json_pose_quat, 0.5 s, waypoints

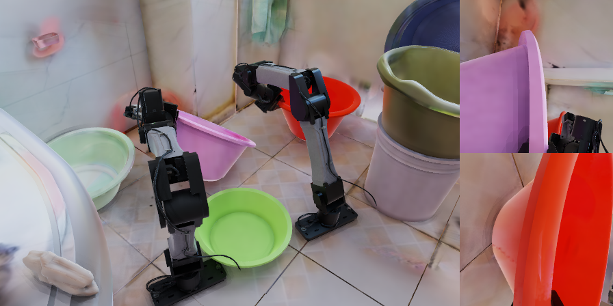R 434 -327 177, 15 -79 -59, -4 -60 80, 19. L 394 110 280, 79 -49 -36, 22 -32 92, 13. Camera -491 362 875, 68 -35 -64, -45 -89 0
{"right": {"position": [0.434, -0.327, 0.177], "rotation": [0.446, 0.892, 0.016, 0.075], "gripper": 0.019}, "left": {"position": [0.394, 0.110, 0.280], "rotation": [0.470, 0.751, 0.342, 0.314], "gripper": 0.013}}

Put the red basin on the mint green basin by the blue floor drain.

{"right": {"position": [0.423, -0.331, 0.174], "rotation": [0.432, 0.901, 0.007, 0.048], "gripper": 0.000}, "left": {"position": [0.386, 0.081, 0.279], "rotation": [0.505, 0.754, 0.316, 0.276], "gripper": 0.000}}
